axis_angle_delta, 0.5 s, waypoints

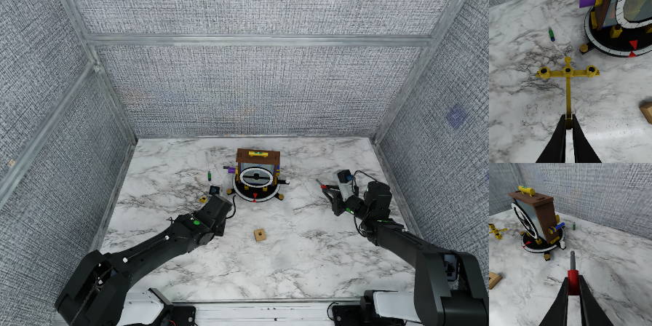R 367 -228 140, 77 53 -37, 56 -83 0, 14. L 285 170 93, 61 4 -79, -11 -98 -14, 11. Camera -119 60 885, 63 0 -78, -1 -100 0

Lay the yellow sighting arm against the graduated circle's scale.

right position: -0.1 0.0 -0.1; rotation: -0.13 0.33 0.93 0.3; gripper: 0.1
left position: 4.1 -4.2 3.4; rotation: 0.18 -0.29 -0.94 49.7; gripper: 0.0
